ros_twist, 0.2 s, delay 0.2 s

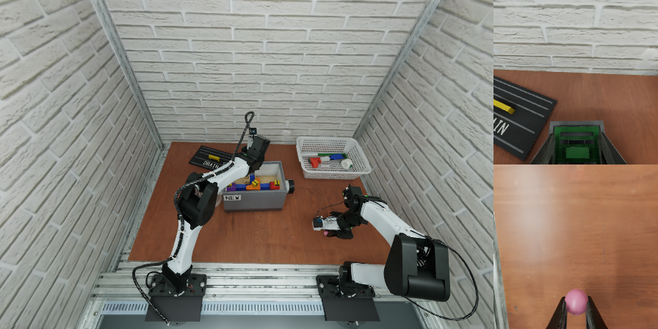R 182 -283 65, 0 26 -97, 100 0 0, 19. L 534 38 192, 87 4 -50, 5 -100 0, 41. Camera -140 71 865, 65 -1 -76, 0 -100 2

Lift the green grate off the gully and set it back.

right_twist: {linear: {x: 0.000, y: 0.000, z: 0.000}, angular: {x: 0.00, y: 0.00, z: 0.00}}
right_gripper: {position: 0.012}
left_twist: {linear: {x: 0.000, y: 0.000, z: 0.000}, angular: {x: 0.00, y: 0.00, z: 0.00}}
left_gripper: {position: 0.006}
